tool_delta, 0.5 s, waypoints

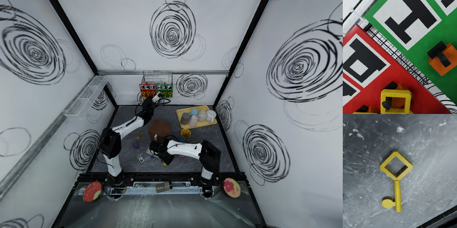R -32 809 235, -1 100 0, 78 0 -63, 46. L -144 559 657, 2 1 100, 70 71 -3, 46. Camera 892, 1 77 64, 100 -1 0

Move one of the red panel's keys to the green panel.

R500500500500500500501 L497498535502495507500
